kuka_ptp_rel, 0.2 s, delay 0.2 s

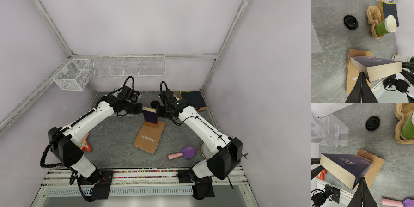R joints 31 88 84 -54 -5 35, 326 -93 216, 39 35 -85, 3 -93 -36, 0. L joints -32 100 94 -50 15 -26, 354 27 213, 31 -50 -81, -27 -86 43, 0. Camera -50 -64 793, 63 0 -78, -1 -100 -1

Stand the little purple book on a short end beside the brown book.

R: PTP_REL {A1 -2.58, A2 -3.08, A3 -2.28, A4 1.08, A5 -2.58, A6 -4.86}
R: GRIP(15.0)
L: PTP_REL {A1 2.11, A2 -0.95, A3 1.97, A4 -3.63, A5 1.05, A6 2.55}
